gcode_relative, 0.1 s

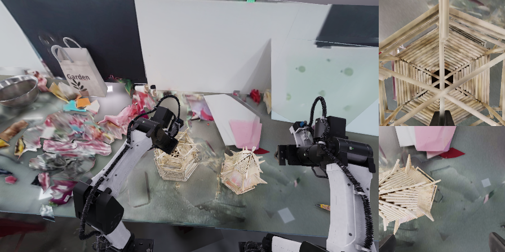R 278 -330 301, 47 -1 -88, 0 -100 1, 94. L 362 123 210, 32 -24 -92, -58 -82 1, 5. Camera -51 44 849, 64 0 -77, 3 -100 2

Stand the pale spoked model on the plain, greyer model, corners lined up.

T2 G91 G1 X0.0 Y0.6 Z0.2 A0.0 B0.0 C0.0 S0.5
